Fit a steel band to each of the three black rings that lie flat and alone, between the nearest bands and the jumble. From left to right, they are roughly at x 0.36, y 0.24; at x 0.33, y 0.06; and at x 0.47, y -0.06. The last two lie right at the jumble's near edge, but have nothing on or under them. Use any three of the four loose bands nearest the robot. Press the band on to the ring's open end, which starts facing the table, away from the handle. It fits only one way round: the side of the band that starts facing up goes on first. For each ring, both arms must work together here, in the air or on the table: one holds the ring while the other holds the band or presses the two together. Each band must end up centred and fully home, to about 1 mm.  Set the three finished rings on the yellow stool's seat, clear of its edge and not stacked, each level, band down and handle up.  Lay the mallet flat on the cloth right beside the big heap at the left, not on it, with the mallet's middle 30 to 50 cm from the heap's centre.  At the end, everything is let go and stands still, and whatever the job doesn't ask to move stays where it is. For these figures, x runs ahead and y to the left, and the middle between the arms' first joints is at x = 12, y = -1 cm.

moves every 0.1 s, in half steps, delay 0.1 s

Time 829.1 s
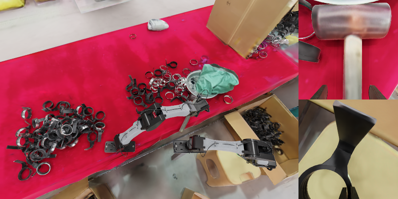C561 R688794284527590535578501437007 L577731355528582549585502448053

R519508487498504496495 L509476510506498494500
R521508487498504496495 L509474510506498494500
R513506489 L511472511506498494500
R506506492 L511472511506498494500
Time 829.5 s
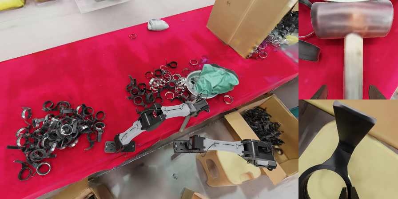C561 R690795283529589535578500437007 L576731354528583549586502448053

R502502494 L511472511506498494500
L512474509504498494500
L512476507504500494500
L508482504
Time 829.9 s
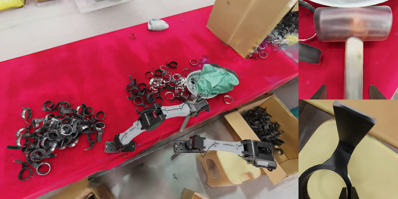C561 R690795282529589534577499436007 L577730355528581551586502449053

L504490502
L504490500
L504492500
L502494500
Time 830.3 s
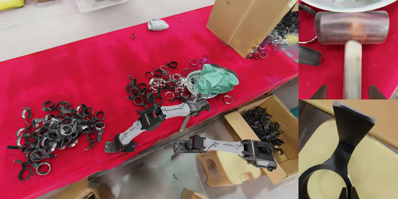C561 R690795282529589534577499436007 L578729356529581551586502449053

L502494500
L502494500
L502496500
L502496500
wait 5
R500514502 L502506498
R500528502 L504514496500502498500
R498542502 L502524494
R494544502 L496536492498504504500
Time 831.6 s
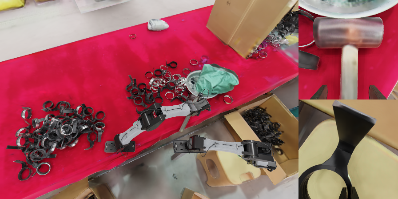C561 R691797282530589534577498436007 L580728356532579553586499449053

R496532502 L486542491495504510500
R500520502 L483554489495504512500
R504516500 L483562489495504512500
R504510500 L481562489495504512500
